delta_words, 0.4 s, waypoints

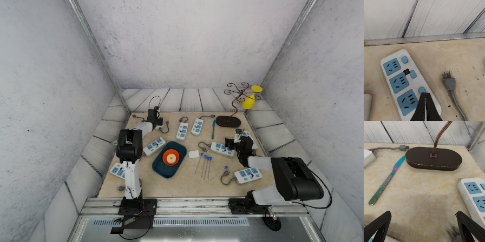R 373 724 453, 6 48 88, 100 -5 -4, 96. L -199 724 646, 7 65 76, 100 -1 -8, 0. Camera 801, 0 75 66, 100 0 0

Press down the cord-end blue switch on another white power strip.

R right 0 L left 5 down 8 away 7 tipaway 1 ccw 2
